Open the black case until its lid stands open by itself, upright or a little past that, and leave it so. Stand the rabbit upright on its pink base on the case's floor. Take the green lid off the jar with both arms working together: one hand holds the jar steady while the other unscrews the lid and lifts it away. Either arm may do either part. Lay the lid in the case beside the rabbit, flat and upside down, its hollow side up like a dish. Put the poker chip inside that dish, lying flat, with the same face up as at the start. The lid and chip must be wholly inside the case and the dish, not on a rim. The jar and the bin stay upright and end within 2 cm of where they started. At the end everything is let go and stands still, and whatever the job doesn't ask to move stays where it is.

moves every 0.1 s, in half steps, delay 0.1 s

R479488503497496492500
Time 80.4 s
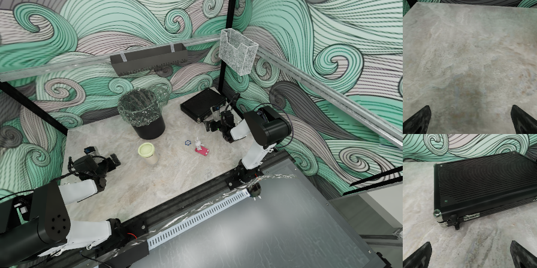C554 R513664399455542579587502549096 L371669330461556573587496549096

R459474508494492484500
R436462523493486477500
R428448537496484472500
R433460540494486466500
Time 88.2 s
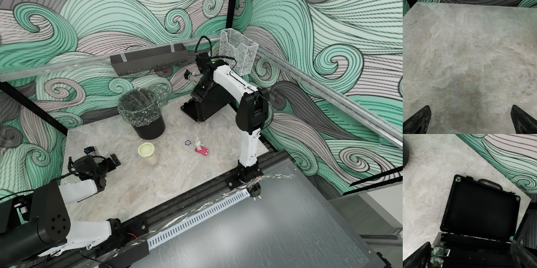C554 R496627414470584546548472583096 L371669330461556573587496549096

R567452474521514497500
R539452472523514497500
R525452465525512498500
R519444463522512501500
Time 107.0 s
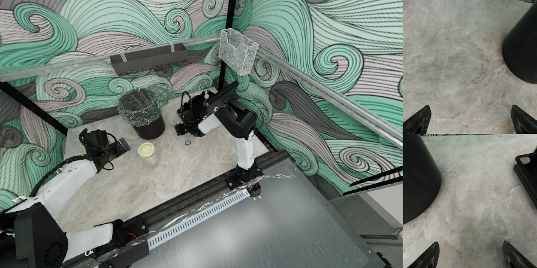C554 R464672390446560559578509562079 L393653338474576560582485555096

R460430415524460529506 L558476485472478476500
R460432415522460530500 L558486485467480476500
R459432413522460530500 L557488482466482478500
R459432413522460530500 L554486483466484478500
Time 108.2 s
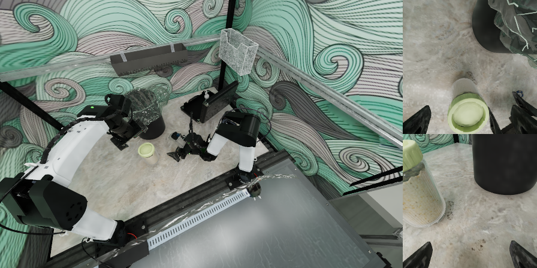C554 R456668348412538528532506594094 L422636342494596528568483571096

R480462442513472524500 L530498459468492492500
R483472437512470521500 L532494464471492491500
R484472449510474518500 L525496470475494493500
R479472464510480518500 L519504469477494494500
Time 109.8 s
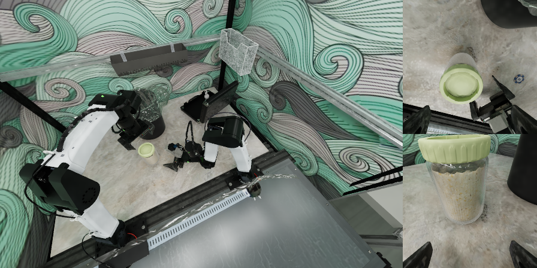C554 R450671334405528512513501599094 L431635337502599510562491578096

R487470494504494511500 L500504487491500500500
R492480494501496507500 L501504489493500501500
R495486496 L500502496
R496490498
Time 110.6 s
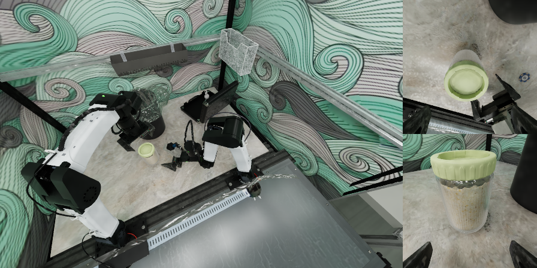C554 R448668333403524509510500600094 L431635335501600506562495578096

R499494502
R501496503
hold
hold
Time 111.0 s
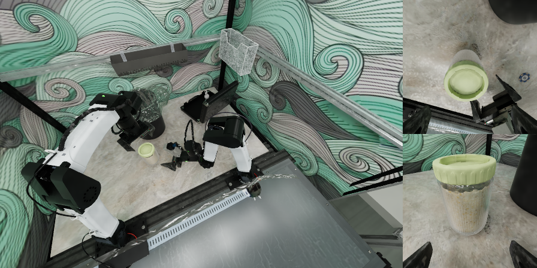C554 R448666333403523509510500600094 L431635335501600506562495578096

R502504501
R502504501
R502504501
R502504501
R477512498 L499530497495500502500
R454522494 L497560492488500501500
R444526492 L496576489486500502500
R447544495499502493500 L497578492488500503500
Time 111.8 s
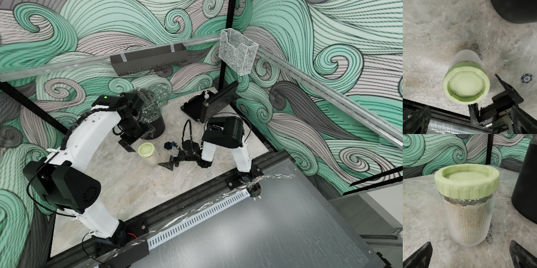C554 R443664333402519509509499600094 L431639334501600503562497578096

R452552504496504489500 L497568501
R464546507496504489500 L498550504
R478542505495502491500 L498538504
R500540500496502489460 L498522504502500501460
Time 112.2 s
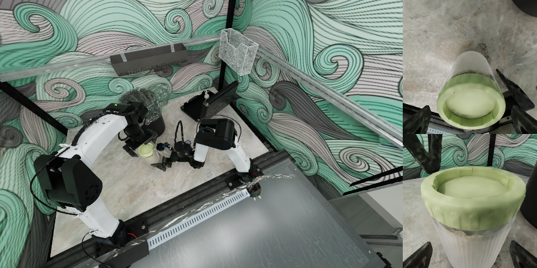C554 R435666333402519509509499600094 L431649334500600498562501578096

R505540498496502489460 L498514499500500500460
R505538498496502489460 L497510497500456500460
R506538496495500491460 L499510497500412500460
R506536496495500491460 L499510497500374500460
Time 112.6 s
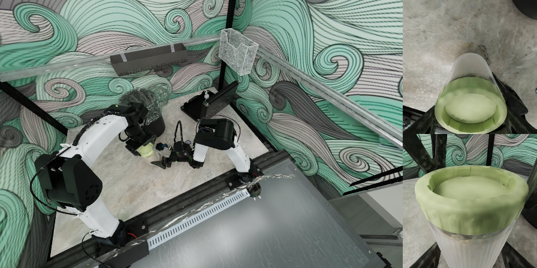C554 R435666334402519510510499600074 L431650334500600499556501583078

R506536496495500491460 L499510497500352500490
R506536496495500491490 L499510497500386500490
R506536496495500491490 L499512497500428500490
R506536496496500489490 L499512497498462499518
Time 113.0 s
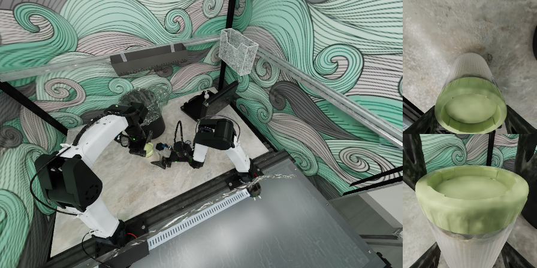C554 R435666334402518510510499600074 L431650334500600499503501600078

R506536496496500489490 L499512497498480499518
R506534496497500488490 L500512496498490499517
R506534496497500488490 L499512493496494498500
R508534497497500488490 L498510490
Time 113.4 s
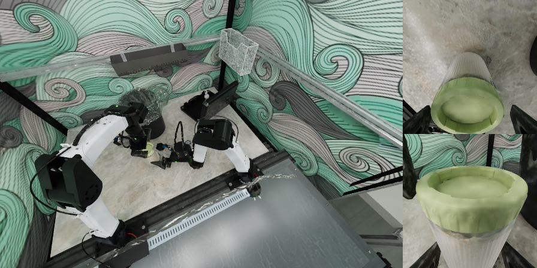C554 R434666334402517510510499600074 L431650335500600500491500600094

R506532496497500488490 L499504493
R506530496497500488490 L500502496498546499500
R508530497497500488490 L500500496500590500500
R508530497497500488490 L500500496500626500500
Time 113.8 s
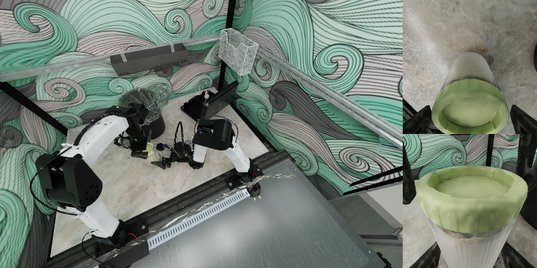C554 R434666334402517510510499599074 L431651334500600499498501600094

R507528499496500489490 L499498497500646500500
R507528499496500489490 L500496500500612500500
R508528497496500489490 L499496502502574501500
R507528499496500489490 L497496501502540501460
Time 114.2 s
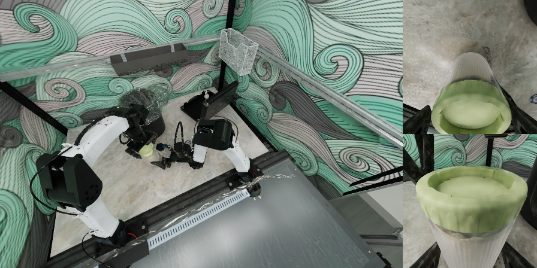C554 R434666334402517510510499599074 L431652334500600498551501586094

R507528499496500489490 L497496501502522501460
R507528499496500489490 L497496501502514501460
R507528499496500489490 L497496501502510501460
R507528499496500489490 L497496501502506501460
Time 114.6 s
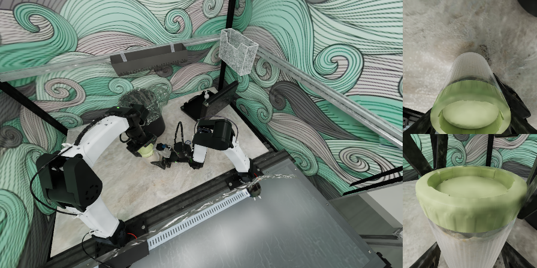C554 R434666334402517510510499599074 L431652334500600498560501580077

R507528499496500489490 L497496501502458501490
R507528499496500489490 L500496500502412501490
R507528499496500489490 L500496500502374501490
R507528499497500488490 L498496499502354501490
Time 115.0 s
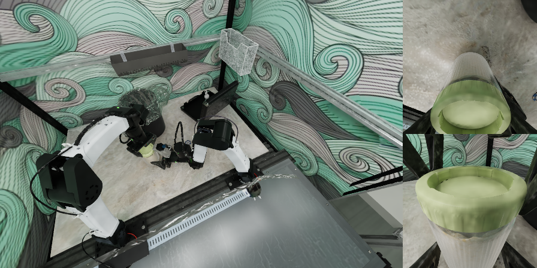C554 R434666334402517510510499599074 L431652334500600499545501589077

R507528499497500488490 L498496499500386500490
R507528499496500489490 L496496498500424500490
R508528497496500489490 L499486497500458500490
R507528499496500489490 L499476497500476500490
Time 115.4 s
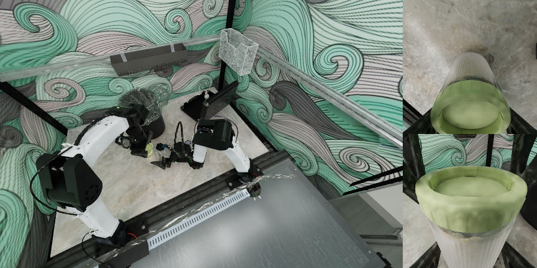C554 R434666334402517510510499599074 L431652334500600499499501600077

R507528499496500489490 L499466497500486500490
R507528499498500490490 L499458497500490500490
R508528497496500489490 L500460496500492500490
R507528499498500490490 L500466496498492499490
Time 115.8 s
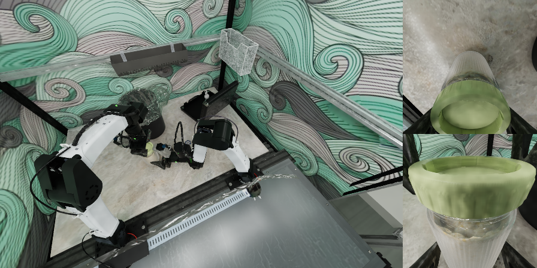C554 R434666334402517510510499599074 L431649334500600500494500600077

R508528497498500490490 L500470496497492501490
R507528499498500490490 L500470496497492501490
R508528497498500490490 L500472496497494501490
R508528497498500490490 L498480495497494501490
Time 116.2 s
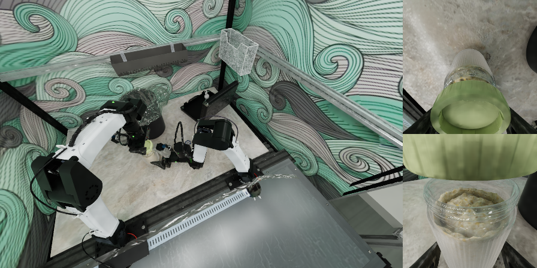C554 R434666334402517510510499599074 L431644334501600500493500600077

R507528499498500490490 L498488495497494501490
R508528497498500490490 L497492497497494501490
R508528497498500490490 L499494497497494501490
R508528497498500490490 L498494499497494501490
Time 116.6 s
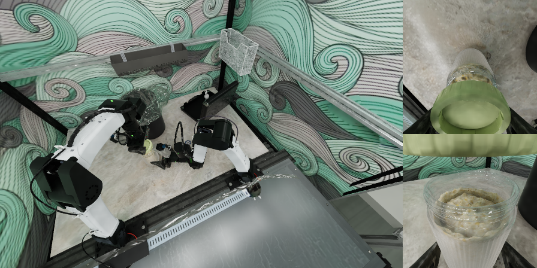C554 R434666334402517510510499599074 L431643334500600500493500600077

R508528497496500489490 L500494500498494499490
R508528497498500490490 L499494502
R508528497498498490490 L500498500
R508528497498500490490
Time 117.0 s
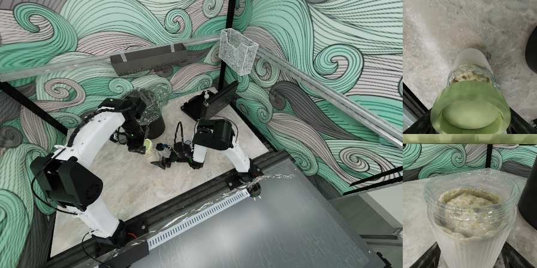C554 R434666334402517510510499599074 L431642334500600499492501600077

R508528497498500490490
R508528497498500490490
R508528497498500490490
R508528497498500490490
R508528497498500490490
R508504497498498490490
R508480497496498489490
R508482497499500488522
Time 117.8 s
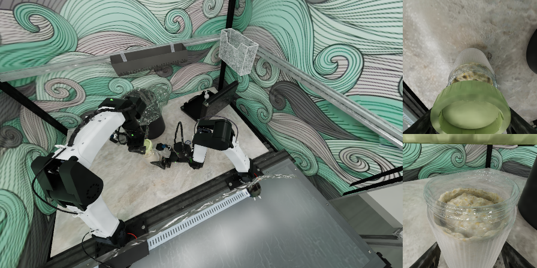C554 R434666334402517510510499599074 L431642334501600499491501600077

R508484497497500492522
R507484499501500498520
R496450505504500515500
R483418508509500528500
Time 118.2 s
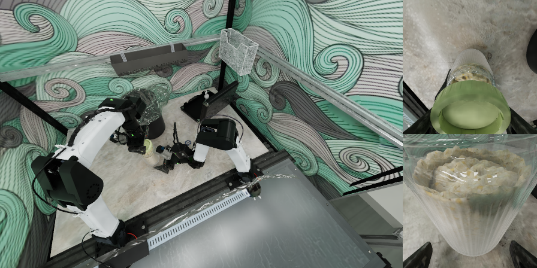C554 R438676332407536509511503599095 L431642334501600499491502600077

R478406510511498534500
R482404510511500534500 L510482498509504495490
R488402508511500534500 L521464498517508488490
R508402502511498534500 L528464496524510482490
